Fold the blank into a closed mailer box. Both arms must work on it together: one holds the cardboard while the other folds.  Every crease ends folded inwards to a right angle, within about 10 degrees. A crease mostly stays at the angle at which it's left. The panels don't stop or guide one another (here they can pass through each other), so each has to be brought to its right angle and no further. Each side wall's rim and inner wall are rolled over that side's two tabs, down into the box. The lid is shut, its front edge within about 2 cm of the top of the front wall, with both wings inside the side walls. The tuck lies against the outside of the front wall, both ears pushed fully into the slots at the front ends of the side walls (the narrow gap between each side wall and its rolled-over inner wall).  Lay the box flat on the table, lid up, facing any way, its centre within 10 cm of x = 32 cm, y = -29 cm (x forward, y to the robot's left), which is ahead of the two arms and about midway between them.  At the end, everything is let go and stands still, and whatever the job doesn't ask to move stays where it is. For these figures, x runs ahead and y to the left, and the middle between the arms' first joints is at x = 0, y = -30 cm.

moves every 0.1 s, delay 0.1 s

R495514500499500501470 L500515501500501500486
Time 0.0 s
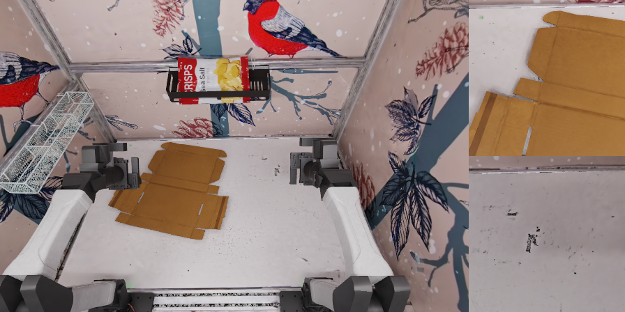C550 R556669369497568573600502502074 L406672367500570571600501500074

R491528499498500502470 L500530502500501500486
R491532498497500503482 L500534502
R482540494493500505500 L501546502495506500505
R475539495492500507500 L502547507495511501500
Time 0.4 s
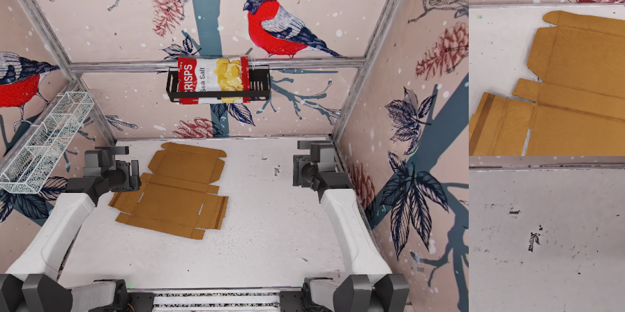C550 R555674369496568573600503503044 L406677368500569572600501500061

R469542496491500508500 L502554511495515501500
R475539496491501507500 L502551508494514501500
R472538495489501508500 L503551506493515501500
R465533493488502508500 L503547508494517500500
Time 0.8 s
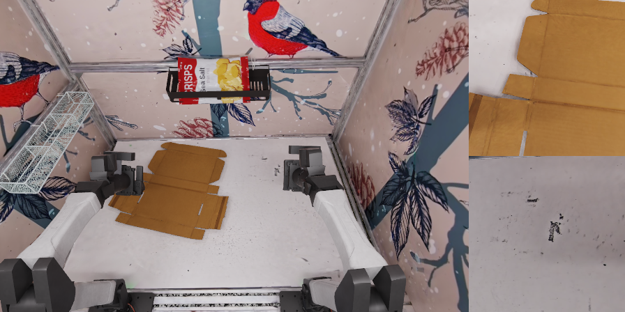C550 R546680369490571570599509505044 L406687371506571570600502490060

R457532492488501509500 L503549510494519500500
R466529492489502507500 L503545505493515500500
R469526493489503506500 L505543499493516501500
R468525494489504506500 L506539496493517500500
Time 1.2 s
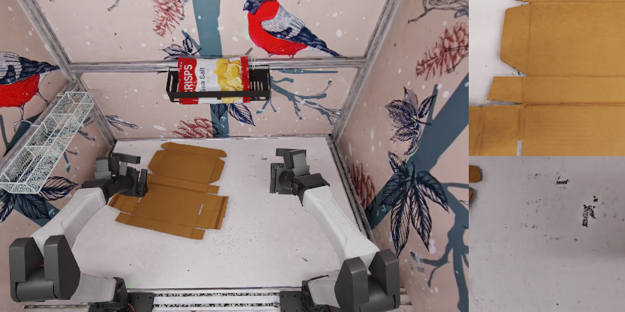C550 R534685367483575564598517506044 L405696375514573567597502478060

R460525493488503507500 L504541496492519500500
R468520495490503506500 L503538493492515500500
R468515498491504506500 L503535491492516500500
R465513499492504507500 L505531491493517500500
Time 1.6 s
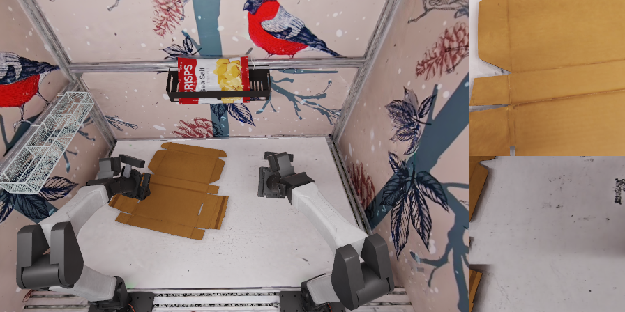C550 R524690365478579557597523506044 L406702376521575563594502466060

R457515497490503508500 L504533491492518500500
R466516496491503506500 L504530491492515500500
R467517496491503506500 L504525491492515500500
R464516497491503507500 L504521491492515499500
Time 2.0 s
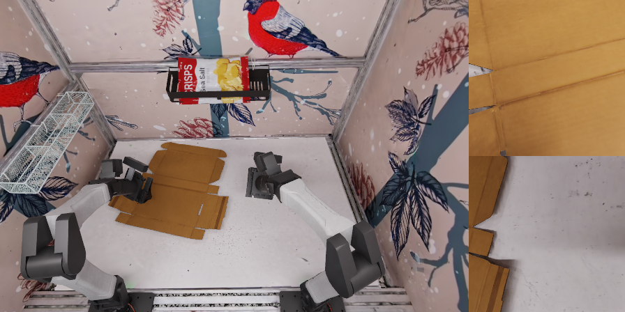C550 R513692365474581553596529503044 L406708376528577558589503454060

R455516496490502508500 L503521491492516499500
R463514497492501507500 L503521489491513499500
R463518496491501508500 L504521486492509499500
R463521495490502509500 L504520486492506498500
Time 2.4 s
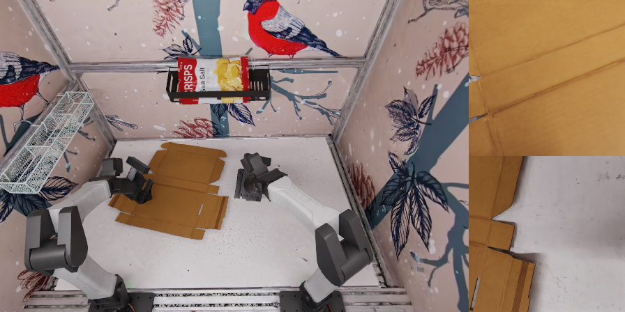C550 R502696364469582548594535500044 L406710377533578553582504443060

R457525495489501510500 L504520487493504498500
R462531493486500512500 L504523487492503498500
R471532494486500513500 L503524487492503498500
R482525497488500511500 L503524487492503498500
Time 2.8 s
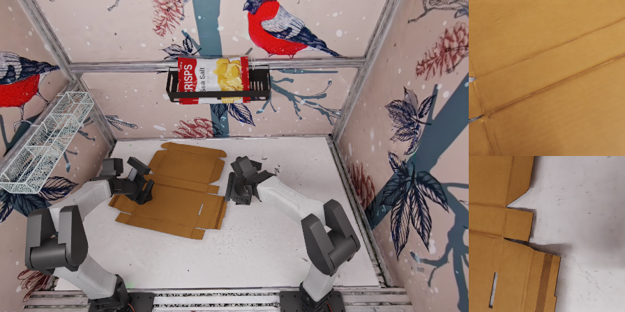C550 R492702363463583541591542497044 L406711377534578552581504441060

R489525496488500511500 L503523487493503498500
R495527495486499511500 L503522488494502498500
R498527493487499509500 L503522488494502497500
R499530489484499509500 L503522488494502497500
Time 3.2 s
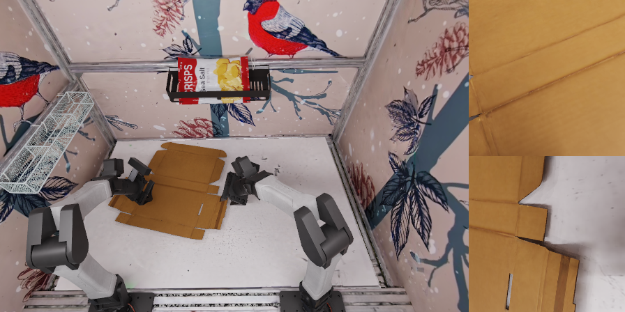C550 R488704365453581536586552495044 L406711377534579551581504441060

R499529486483498509500 L504522487493502497500
R499527486484498508500 L503522486493502498500
R501527486483499509500 L503522486493502498500
R500526485482499511500 L502519487494502498500
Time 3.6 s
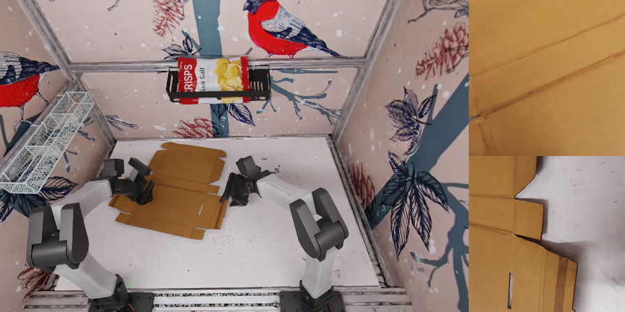C550 R487707365447580529581557492044 L406712377535579551580503441060

R500526485484499509500 L502512491496501499500
R501526485486499505500 L501504496
R501524484489499502500
R501522485491499501500
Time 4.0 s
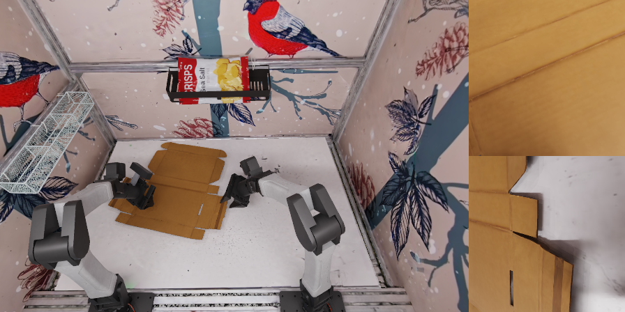C550 R487710365440577522576564487044 L407717374537581546580499440060

R502521486492500501500
R503522486492500500500
R504522486491500499500
R504521487491500499500
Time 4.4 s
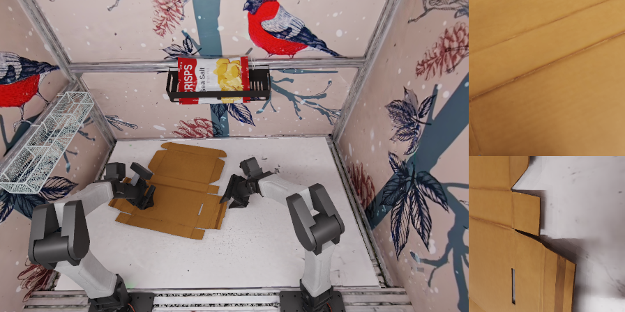C550 R486710365438576521575565488044 L407717374537581546580499440060

R503521487491500499500
R504520487492500499500
R504518488492501499500
R503512492495501499500
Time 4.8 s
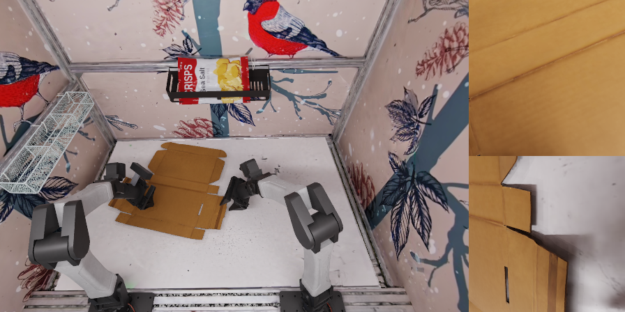C550 R487714363439577518576564485044 L407717373537581546580498440060

R501504498
hold
hold
hold
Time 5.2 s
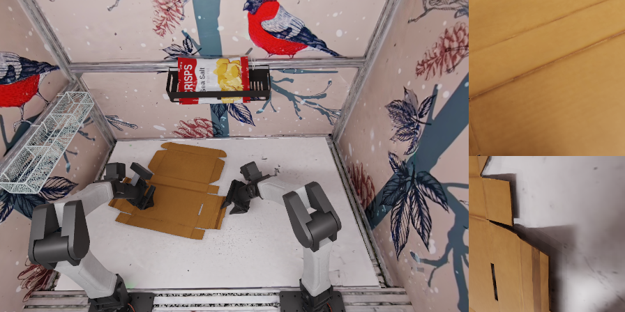C550 R487716361439578516576563483044 L407717373537581546580498440060

L500502500
L500505500
L499507501
L499508503
L499509504
L499511504
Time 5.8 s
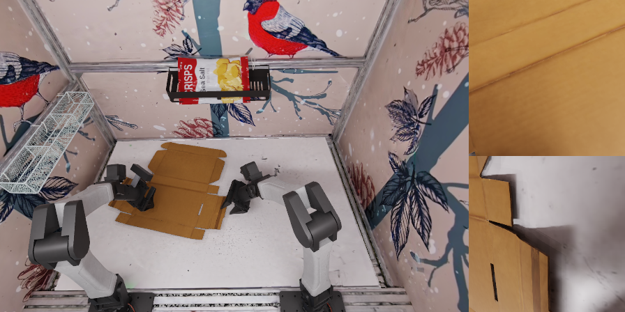C550 R487716361439578516576563482044 L407718372537581546580498440060

L499513504
L499514504
L499515504
L499515503
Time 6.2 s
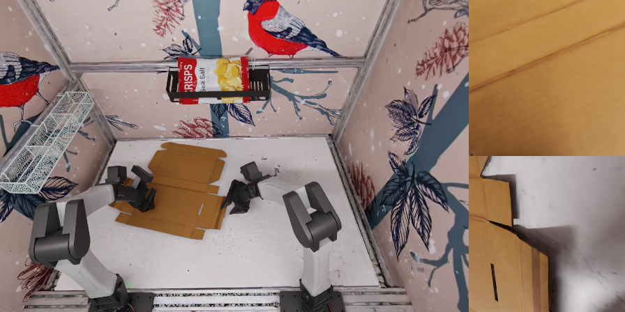C550 R487716361439578516576563483044 L407721373537581547580499440060

L500500500
L500500500500500500500
hold
hold
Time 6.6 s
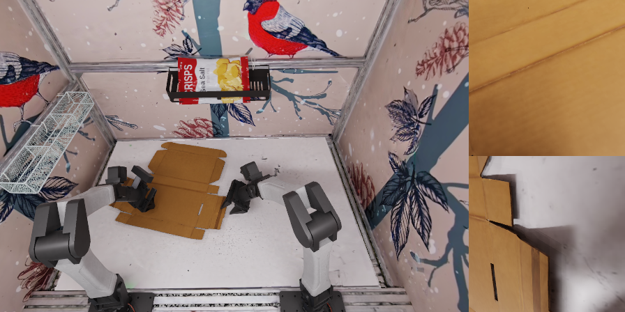C550 R487716361439578516576563483044 L407721373537580547580500439060

L500499499
L500498499
L500498499
L500498499
L500498499
L500498499
L500498499
L500498499
L500498499
L500498499
L500498499
L500498500
L500498500
L500498501
L500498501
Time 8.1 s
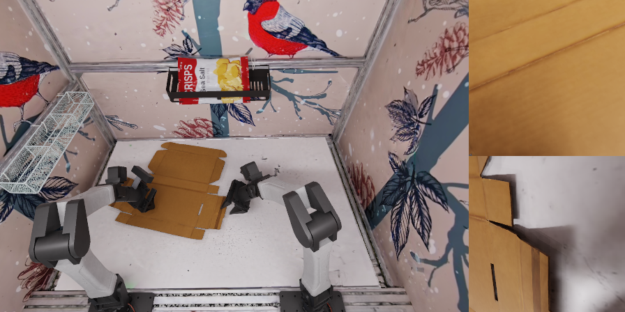C550 R487716361439578516576563483044 L407721373537580547579499439060

L500498502
L500498503
L500498503
L500498503
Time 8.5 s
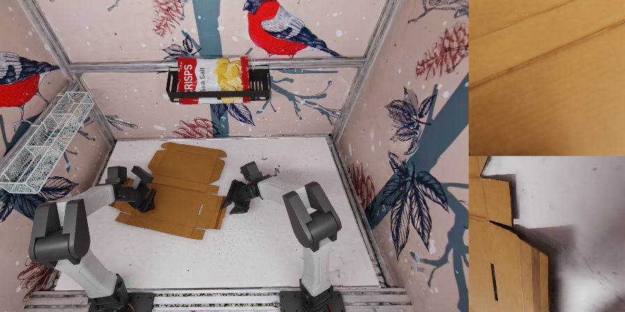C550 R487716361439578516576563483044 L407721372537581546579498439060

L500498504
L500498504
L500498504
L499498504
L499499503
L499499503
L500499502
L500499502
R497502500 L500501502
R495505501 L499502502
R493507501 L500504502
R492510502 L500506502
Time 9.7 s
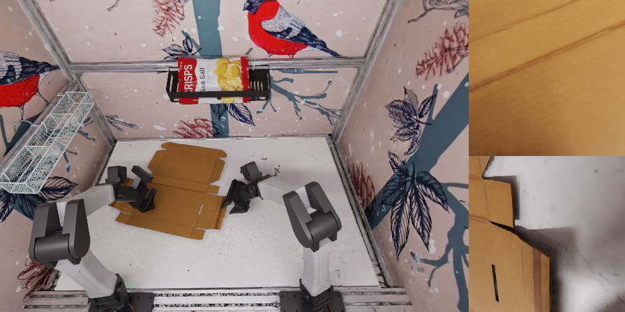C550 R487716362439577517576563483044 L407720373537581546579499439060

R488511501 L500506502
R485512501 L500506500
R483513501497501499500 L500507499
R483514504496501499500 L500507498
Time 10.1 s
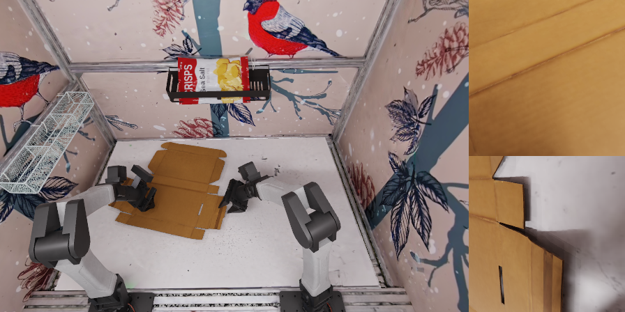C550 R485715362438577518575564485044 L407720373537580548579500439060

R483509506498501505500 L500507498
R483503509501501511500 L500507497
R484497508502501517500 L501508496
R485497503501500520500 L501508495
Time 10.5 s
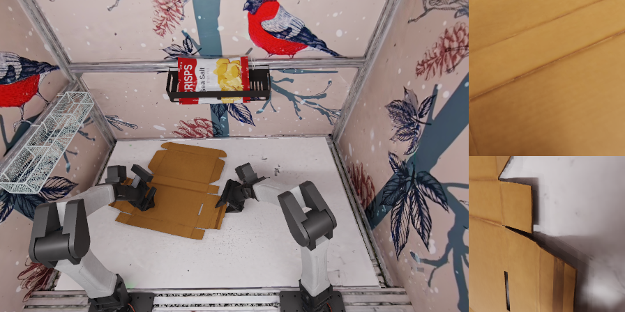C550 R481716363436574520573567486044 L407720374536579549579501439060

R486497499500499521500 L501508494
R486492502501499521500 L500508494497500500500
R487492503501499519486 L500506495
R487493503501498517486 L500504497
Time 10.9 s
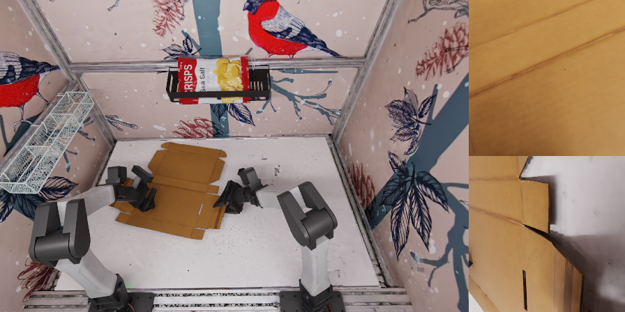C550 R479716363426563522562577487044 L407721374536580548579500439060

R491499501499498512482 L500503497
R495506499497498508492 L500503497
R499513497496498505476 L500503497
R502518496495498503487 L500503497
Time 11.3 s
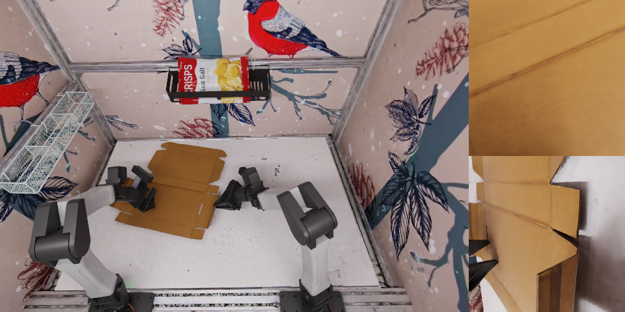C550 R477712365419553525552585491012 L407721374536580548579500439060

R501517495495498502489 L500499497
R498513496496498503493 L500495497
R495509495497497503495 L500492496
R494509495497497503500 L500492496
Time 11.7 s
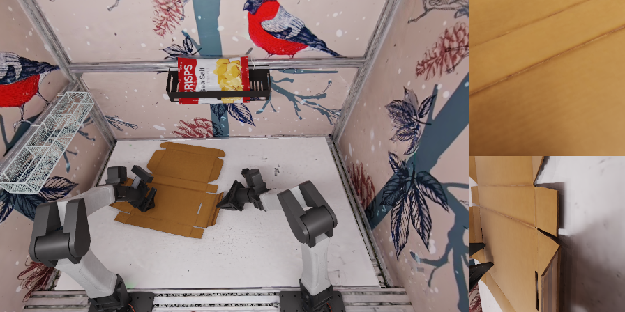C550 R479714365419553525552585489004 L407721374536580549580501439060

R494509495496497503500 L500490497
R495509495496497502497 L500486497
R495508495496497502497 L500484497
R496503496497498502497 L500482497
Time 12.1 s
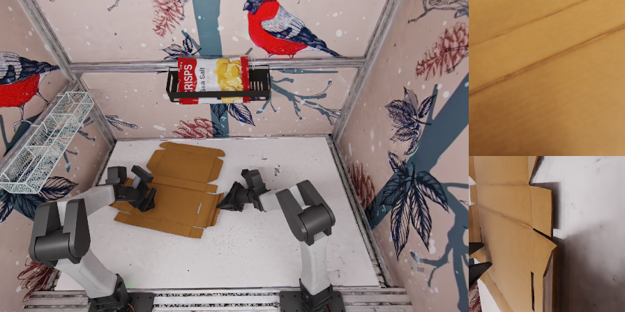C550 R479716365418552525551585489003 L407721374536580548580500439060

R496498497498498502498 L500482498
R497497499 L500482499
R497497499 L500482500
R497497499 L500482501
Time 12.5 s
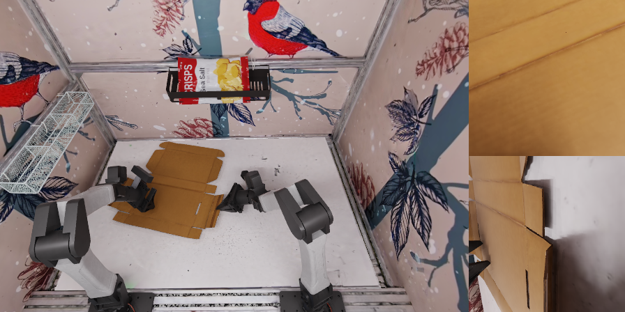C550 R478717364417552522550586488001 L407721373536581546580499439060

R498498500 L500483503
R500498502 L499484507504500500500
R501498503 L499488508504500500500
R501499503 L499494506503500500500
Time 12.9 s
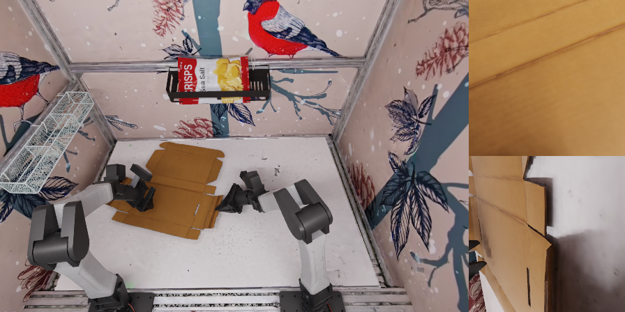C550 R477717363417551521550586488001 L407717372537581545580498439060

R501499503 L500499503
R501500503
R501500502
R502501502
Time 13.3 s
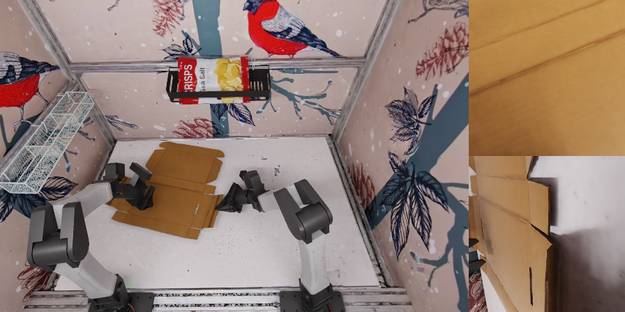C550 R477716363416550521549586488001 L407716373536581546580499439060

R502502501
R502502501
R501502500
R501502500
R501502500
R501502500
R501502500
R501502500
R501502500
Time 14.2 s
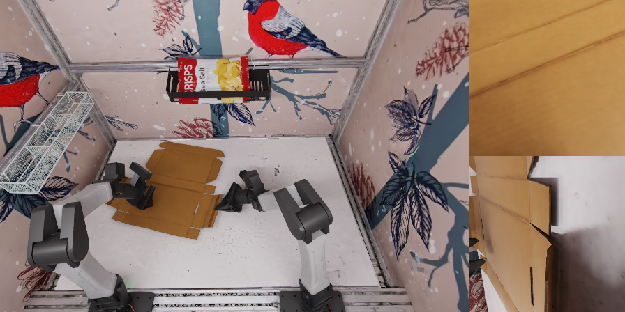C550 R477716364416550521549586488001 L407716373536580547580499439060

R501502500
R501502500
R501502500 L500502499
hold
R503502499
R506502499
R511502498
R517502497
